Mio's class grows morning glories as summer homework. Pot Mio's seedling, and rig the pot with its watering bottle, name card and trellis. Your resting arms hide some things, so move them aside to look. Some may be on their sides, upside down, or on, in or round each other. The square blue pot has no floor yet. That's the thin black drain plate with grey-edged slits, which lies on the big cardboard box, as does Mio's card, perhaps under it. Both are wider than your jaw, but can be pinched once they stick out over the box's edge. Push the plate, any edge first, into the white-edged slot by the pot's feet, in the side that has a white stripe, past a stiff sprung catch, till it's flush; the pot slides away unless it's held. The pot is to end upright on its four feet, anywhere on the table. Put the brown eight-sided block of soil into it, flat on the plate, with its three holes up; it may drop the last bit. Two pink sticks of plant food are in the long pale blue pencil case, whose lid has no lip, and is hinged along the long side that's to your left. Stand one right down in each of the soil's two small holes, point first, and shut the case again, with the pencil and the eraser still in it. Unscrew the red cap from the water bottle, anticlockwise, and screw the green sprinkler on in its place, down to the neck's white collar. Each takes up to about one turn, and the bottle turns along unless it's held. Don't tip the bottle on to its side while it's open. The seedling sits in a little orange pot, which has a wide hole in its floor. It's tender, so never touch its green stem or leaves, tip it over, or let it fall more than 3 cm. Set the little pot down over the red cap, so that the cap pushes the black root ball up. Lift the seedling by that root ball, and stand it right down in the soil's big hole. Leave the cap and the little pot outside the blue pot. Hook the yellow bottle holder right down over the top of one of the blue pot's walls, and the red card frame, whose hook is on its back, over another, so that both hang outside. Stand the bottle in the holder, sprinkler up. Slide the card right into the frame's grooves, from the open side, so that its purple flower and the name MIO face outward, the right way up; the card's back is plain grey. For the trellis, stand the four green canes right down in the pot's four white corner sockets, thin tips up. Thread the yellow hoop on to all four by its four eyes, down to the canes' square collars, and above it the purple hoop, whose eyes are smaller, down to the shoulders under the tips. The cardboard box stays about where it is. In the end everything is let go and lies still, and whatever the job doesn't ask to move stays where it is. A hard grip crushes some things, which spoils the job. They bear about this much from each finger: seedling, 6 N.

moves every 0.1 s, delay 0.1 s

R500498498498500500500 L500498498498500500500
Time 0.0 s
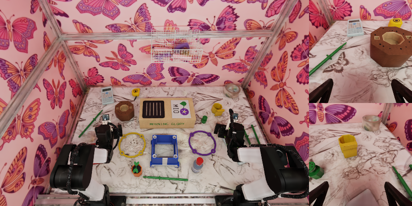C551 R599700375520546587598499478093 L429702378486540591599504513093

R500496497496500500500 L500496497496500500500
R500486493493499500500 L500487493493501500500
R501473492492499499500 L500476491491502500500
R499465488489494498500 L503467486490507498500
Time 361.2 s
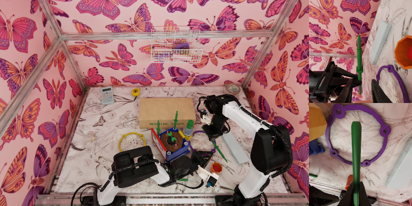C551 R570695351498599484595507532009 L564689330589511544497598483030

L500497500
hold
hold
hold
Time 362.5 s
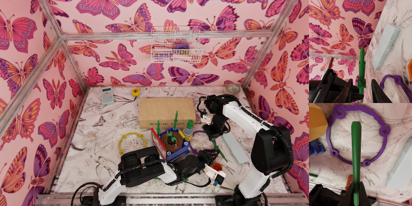C551 R570694351498599484595507532009 L571688332589508545500599484030

L509500510
L505501507
L503502504
L502501504
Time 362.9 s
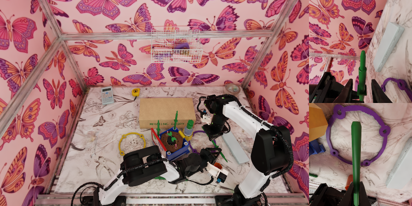C551 R570694351498599484595507532009 L574688334588508546500599484030

L502500504
L502500504
L502500503
L502500502
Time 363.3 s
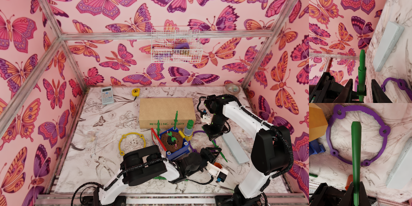C551 R570694351498599484595507532009 L575689335588508546499599484030

hold
hold
hold
L500500500500500500471
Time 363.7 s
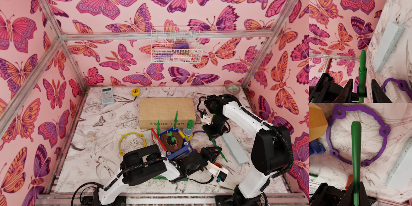C551 R570694351498599484595507532009 L575689335589509545499599483030

L500499500500500500471
L500499500500500500488
L500500500500500500492
L500500500500500500492
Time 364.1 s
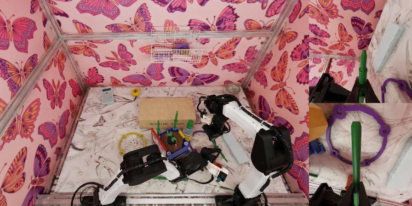C551 R570694351498599484595507532009 L575689335589509545499599483009

L500500500500500500492
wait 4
R500501500500500500519
R500501500500500500519
R500501500500500500516
hold
hold
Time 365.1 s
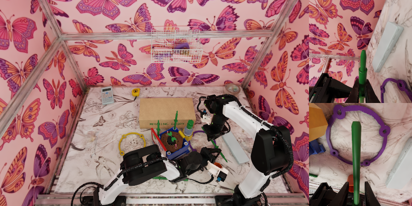C551 R570694351498599484595507532027 L575689335589509545498598483009

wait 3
R502495498499501500500
R504489497498501500500
R505476496497501499500
R505466495496500499500
R510466501505499502500
R516473504512497505500
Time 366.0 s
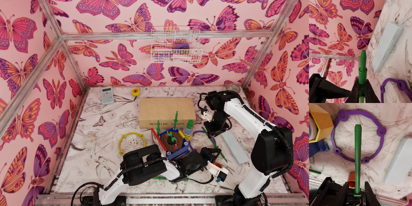C551 R569688352497599486594507532027 L575689335589509545498598483009

R529475502522495509500 L499494500
R536473502529492513500 L498490500499500501492
R539471499534488515500 L495477499497500502492
R538468501536485517500 L492464499495500503492
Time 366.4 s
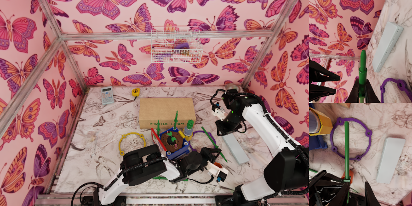C551 R580678350489599508594507534027 L575689335589511545497598482009

R533470500536482516500 L488439498493499501492
R529471500535480516500 L485424498491499500492
R523476500531480513500 L483419498489499500492
R520478500528482511500 L484420498488499501492
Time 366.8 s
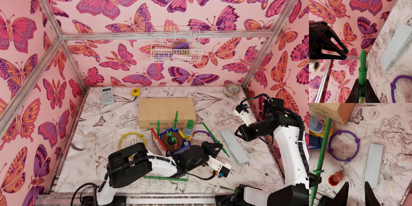C551 R595668346475589539591507542027 L573672335588512545498598478009

R513485502521484506500 L482425498487499502492
R509491501515487503500 L480430496486499503492
R503497501509490501500 L470438495481498499492
R501500501505494500500 L460442494475497495492
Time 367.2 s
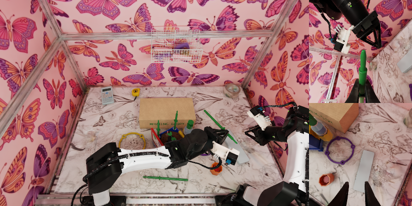C551 R602664345468580551587502550027 L570646336589511545503596471009

R500501502503496501500 L449456493468497489492
R499502502502498502500 L443464494464496484492
R499502502501498503500 L440479493461496482492
R499502502501499503500 L440495492459497483492
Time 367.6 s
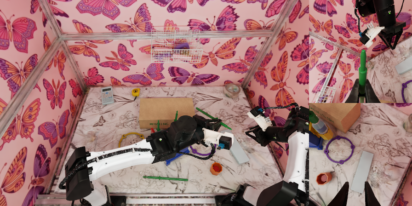C551 R603664345468579552584498554027 L554626336588510546518583447009

R499501502501499503500 L442509491457497484492
R499501502501500503500 L443515491456497484492
R499502502501500503500 L444520490456497483492
R499502502 L444524490457498482492
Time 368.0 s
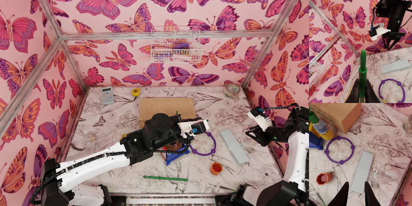C551 R603664345467578553584499555027 L535626337588512547534553422009

R500500502 L451535491462498481492
R500499502 L458544492467499481492
L469550493474499484492
L477546495480499486492
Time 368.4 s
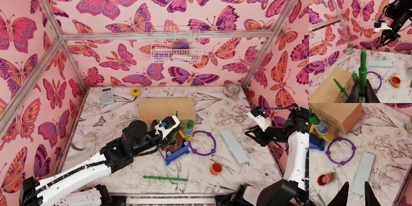C551 R602664345465577553584500555027 L518639336587514547545516412009

L486531496488499490492
L492521497493499493492
L496509497497500496492
L497505496
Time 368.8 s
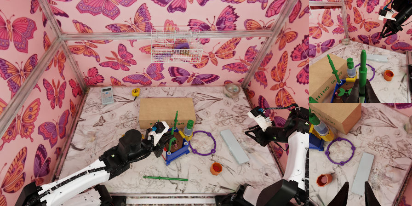C551 R602664345465577553584500555027 L514653336587516547548499412009

L497502497
L497503497
L497503496
L497503497
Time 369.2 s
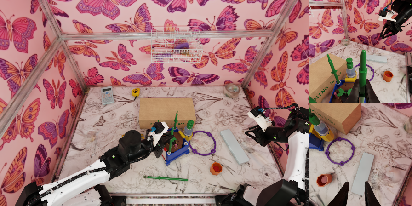C551 R602664345465577553584500555027 L514653336587515547548498412009

L497503497
L497503497
L497502497
L498501498
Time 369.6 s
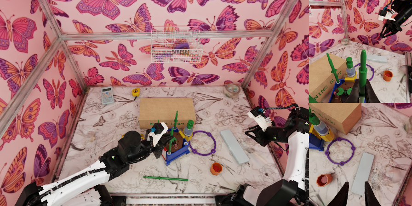C551 R602664345465577553584500555027 L514654336587515547548498412009

hold
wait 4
L500502500
L500503500
L500506500
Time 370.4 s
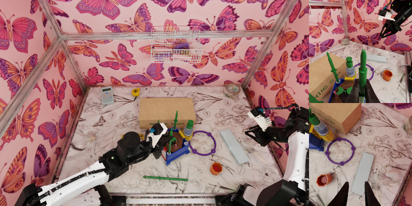C551 R602664345465577553584500555027 L513654335587514547547498412009

L500508500
L500506500
L500503500
hold
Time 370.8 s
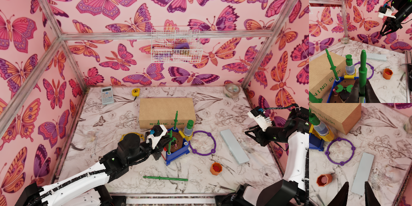C551 R602664345465577553584500555027 L513656335587515547547498412009

hold
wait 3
L500502501
L500504501
L501507501
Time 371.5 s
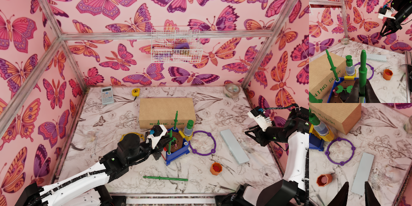C551 R602664345465577553584500555027 L513656335587514547548498412009

L501509501501499500492
L503514502502499499492
L504517502503499498492
L504521502502499498492
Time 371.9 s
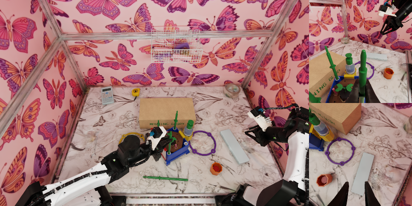C551 R602664345465577553584500555027 L513659335587514547548498412009

L503520501503499497492
L502516501503499497492
L502515501502499498492
L502510501501499500492
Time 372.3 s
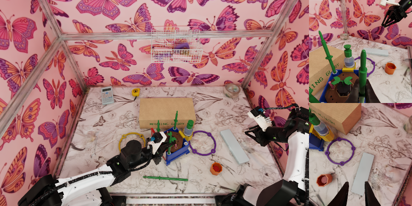C551 R602664345465577553584500555027 L513669335587515547548498412009

L501507501500499501492
L501503500
L501502500
L501503500
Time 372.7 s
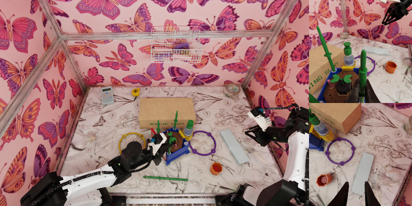C551 R602664345465577553584500555027 L513672335587515547548498412009

L501502500
L501502500
L501502500
L501502500
L500502500
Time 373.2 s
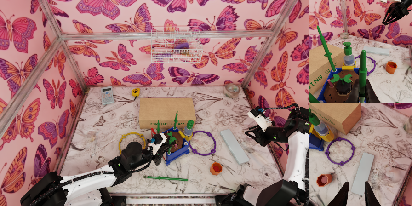C551 R602664345465577553584500555027 L513672335587515547548498412009

hold
hold
hold
R494500497498498500500 L500501500500501501514
R488500495496496500500 L500501500500500501514
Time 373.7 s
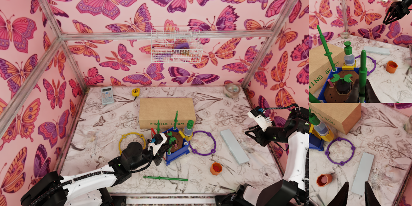C551 R602664345465577553584500555027 L513673336587515548549498413010

R473499488494493499500 L500500500500500501512
R461497482492490497500
R449492478491487495500 L494503496499501502500
R444491475490487493500 L489505492498501503500
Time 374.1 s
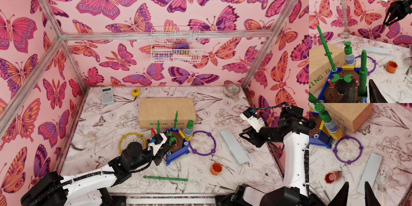C551 R595664343462580547579502561027 L513673336587515548549498413022

R444489478492488492500 L474509484496501505500
R448487483494490492500 L462515477493502508500
R451486486496493492500 L451520481487500512500
R452486489497494493500 L447525486482499515500
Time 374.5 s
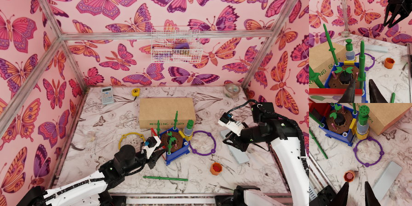C551 R570662335459587529561502579027 L505671331586516548549498413022

R450487490499495493500 L445526492478498517500
R448487491499495493500 L445518492476499515500
R441485489501494493500 L446507493478499512500
R435483489503493493500 L449500491481500509500
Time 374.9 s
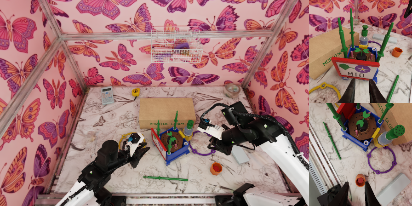C551 R551659328463591518547501588027 L484673334577533555560493420022

R430483486504492494500 L451499491482500509500
R427483486505491494500 L452499491482499508500
R426483485506490495500 L447501493481497510500
R425483483506489496500 L443502494480496511500
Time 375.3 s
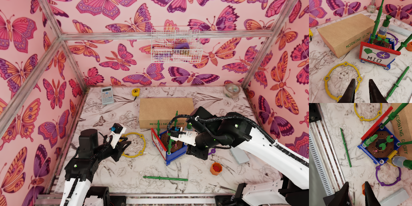C551 R526656321467594513529497596027 L463670339564549559572489431022

R430491483506489496500 L435500497481495514500
R434500484505489495500 L431499500482495516500
R448522488503491491500 L438498502486497515500
R459538492501493489500 L446497502489498515500
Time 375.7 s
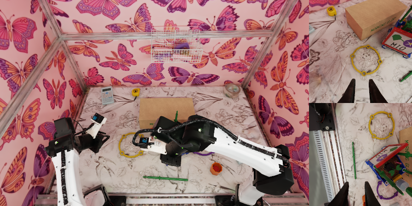C551 R501655313471595510513493599027 L437669344545568557583491445022

R476559497498496485500 L465497499493500511500
R484569500496498483500 L477495499496500507500
R492578502495499481500 L491497496497501502500
R495582503495499479500 L498498495
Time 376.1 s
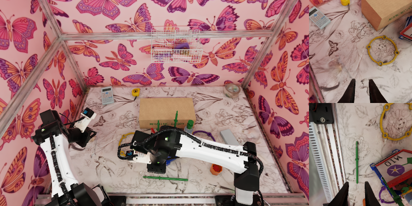C551 R494674312489599505508496600027 L424667347535576555584500446022

R497572503496499481500 L502499494498500497500
R498561503496499484500 L503498494498500497500
R499542503498499489500 L503498494498500496500
R500529502499499492500 L503498494497500496500
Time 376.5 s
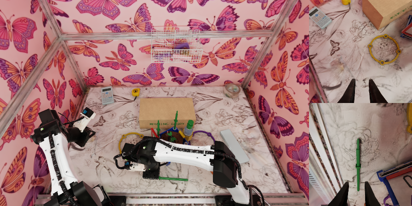C551 R493697312509600499508500600027 L423667347534576555584502446022

R500515502499499495500 L503498495498500496500
R500508502 L504498497499500497500
R499504502 L504499498
R499502501 L503499500
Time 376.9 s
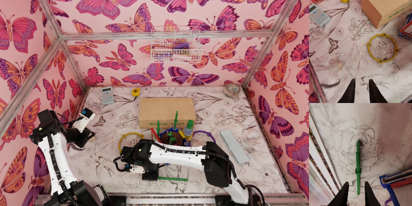C551 R493703312514599497508502600027 L423667346535577553584499446022

R499501501 L502499501
L501499501
hold
R502501501
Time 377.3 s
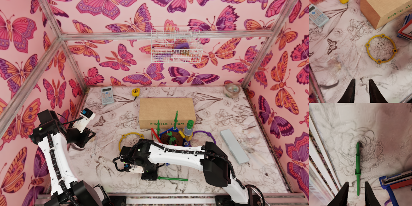C551 R492703312514599497508502600027 L423667346536577553584498446022

hold
hold
hold
hold
